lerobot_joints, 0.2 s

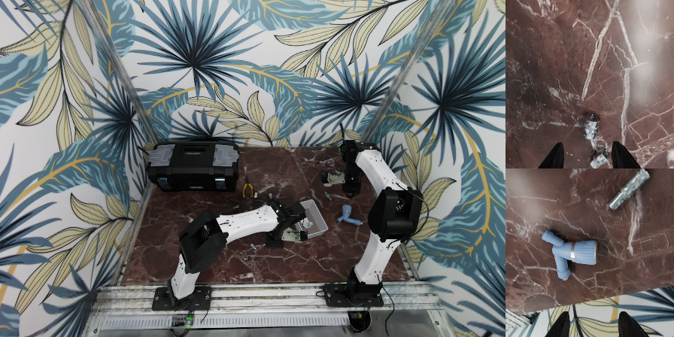R joints -1 112 100 -82 15 -71, 355 -357 142, -9 -24 -96, 94 -35 0, 38. L joints -61 114 87 -60 -1 35, 182 -29 69, 1 -3 -100, -99 12 -1, 39. Camera -91 64 896, 61 -2 -79, -2 -100 1
{"right_j1.pos": -1.4, "right_j2.pos": 111.8, "right_j3.pos": 100.3, "right_j4.pos": -81.8, "right_j5.pos": 14.5, "right_j6.pos": -70.5, "right_grip.pos": 41, "left_j1.pos": -61.5, "left_j2.pos": 113.6, "left_j3.pos": 86.5, "left_j4.pos": -60.4, "left_j5.pos": -0.5, "left_j6.pos": 34.8, "left_grip.pos": 43}

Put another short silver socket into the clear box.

{"right_j1.pos": -1.4, "right_j2.pos": 111.8, "right_j3.pos": 100.3, "right_j4.pos": -81.8, "right_j5.pos": 14.5, "right_j6.pos": -70.5, "right_grip.pos": 42, "left_j1.pos": -60.6, "left_j2.pos": 113.0, "left_j3.pos": 83.9, "left_j4.pos": -59.6, "left_j5.pos": -0.7, "left_j6.pos": 38.1, "left_grip.pos": 43}
